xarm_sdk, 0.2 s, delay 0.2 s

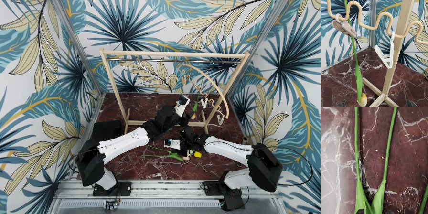R 195 -38 78, 9 53 -84, 99 -10 5, 21. L 312 -98 327, 64 -75 -18, -75 -66 8, 57. Camera -106 59 879, 62 -2 -78, -1 -100 2
right.set_servo_cartesian([195.0, -38.0, 77.9, 176.8, -32.3, 86.2])
right.set_gripper_position(194)
left.set_servo_cartesian([312.4, -97.6, 327.0, 156.9, -78.6, -25.9])
left.set_gripper_position(525)

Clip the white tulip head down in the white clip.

right.set_servo_cartesian([179.3, -30.9, 62.8, 180.5, -31.9, 87.1])
right.set_gripper_position(190)
left.set_servo_cartesian([313.6, -102.2, 329.9, 153.4, -79.1, -22.2])
left.set_gripper_position(530)
